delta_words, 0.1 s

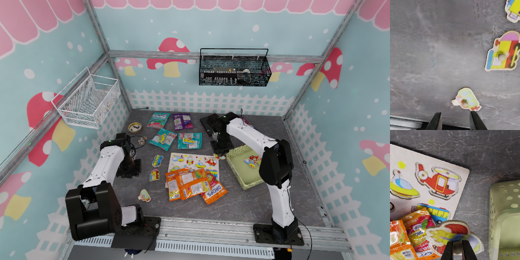R 139 721 435, 1 100 -6, 97 0 23, 11. L -282 732 323, 0 100 0, 98 0 20, 29. Camera 833, 1 77 64, 100 -1 0

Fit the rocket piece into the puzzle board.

R left 52 down 9 away 12 tipaway 4 ccw 29 tipleft 5 close 4 L right 0 tipaway 0 close 1
